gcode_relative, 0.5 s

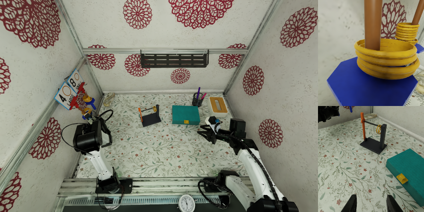R 244 -191 222, 51 76 -40, 83 -56 -2, 37. L 390 517 129, 67 74 -8, 74 -65 15, 19. Camera -127 54 885, 64 -1 -77, -1 -100 0

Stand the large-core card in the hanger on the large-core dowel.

T1 G91 G1 X0.0 Y0.0 Z0.0 A0.0 B0.0 C0.0 S38.2
T2 G91 G1 X-0.4 Y0.0 Z-7.1 A0.0 B0.0 C0.0 S0.0
